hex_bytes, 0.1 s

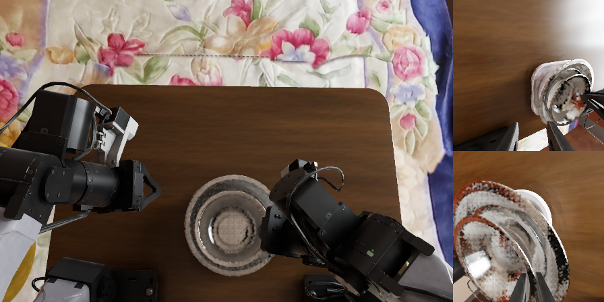R 64 645 48, -43 90 12, 89 44 -14, 11. L -131 580 105, 45 89 8, 89 -45 -1, 32. Camera 719, -1 96 28, 100 1 0

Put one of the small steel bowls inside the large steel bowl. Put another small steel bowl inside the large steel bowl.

800800800800800800FFF800800800800800800A4E
